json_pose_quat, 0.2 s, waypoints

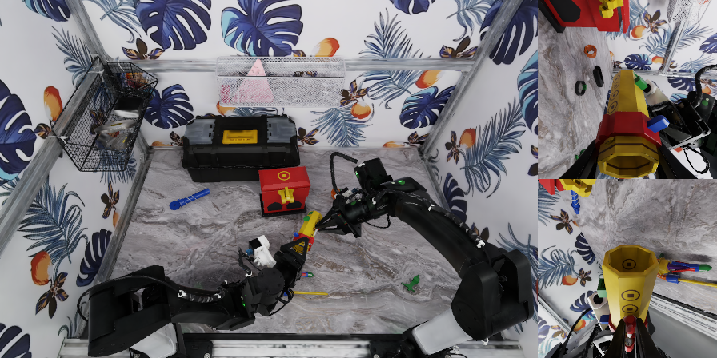R 275 -78 206, -2 76 -65, -39 -60 -69, 10. L 225 -28 188, 81 -57 -13, 12 -5 99, 48. Camera -122 54 900, 63 1 -78, 1 -100 0
{"right": {"position": [0.275, -0.078, 0.206], "rotation": [0.408, -0.891, 0.177, 0.091], "gripper": 0.010}, "left": {"position": [0.225, -0.028, 0.188], "rotation": [0.590, 0.662, 0.353, 0.298], "gripper": 0.048}}

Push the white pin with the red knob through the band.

{"right": {"position": [0.269, -0.076, 0.209], "rotation": [0.415, -0.889, 0.172, 0.088], "gripper": 0.000}, "left": {"gripper": 0.038}}
